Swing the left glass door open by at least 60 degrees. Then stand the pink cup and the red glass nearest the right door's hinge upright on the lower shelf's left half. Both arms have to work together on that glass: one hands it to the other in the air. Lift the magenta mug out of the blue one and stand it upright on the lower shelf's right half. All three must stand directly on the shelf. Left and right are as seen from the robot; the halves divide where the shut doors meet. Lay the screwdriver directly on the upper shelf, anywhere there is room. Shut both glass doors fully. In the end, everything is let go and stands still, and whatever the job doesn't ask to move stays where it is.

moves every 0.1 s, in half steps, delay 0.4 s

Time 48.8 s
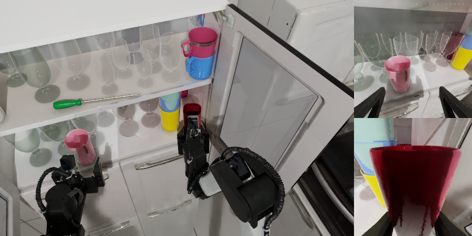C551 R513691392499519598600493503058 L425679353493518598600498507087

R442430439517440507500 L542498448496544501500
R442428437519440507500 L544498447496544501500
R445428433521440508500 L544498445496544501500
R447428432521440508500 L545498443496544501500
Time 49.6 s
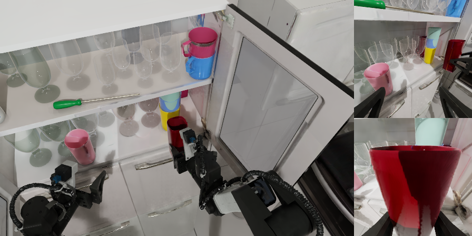C551 R499686373450522584586502551058 L435670342532513594595498468087

R454436415523438508500 L542500434496544497500
R457438411523438508500 L542500434496544497500
R461442410523436508500 L544500435496544497500
R463444408523436508500 L544498435496544497500
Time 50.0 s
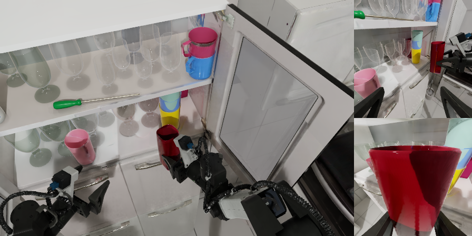C551 R492684363429521567569505572058 L441667335549511586587499451090

R468446407523436508500 L546496437497544495500
R470448403523436510500 L547494441497542495500
R472446404523436510500 L550490446497542495500
R473446402522436512500 L556484449498542498500
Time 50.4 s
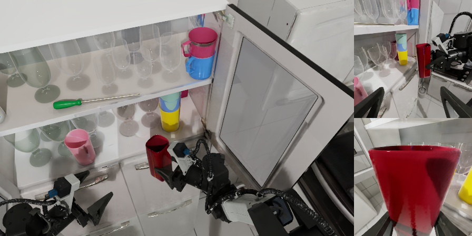C551 R485682352412519544546507588058 L447664328565509575575500434090

R482448428523452510500 L541486463498532498500
R482446432522454512500 L542482469498530498500
R485446436522456512500 L539482474498528498500
R484444438524456514500 L541482475498528498500
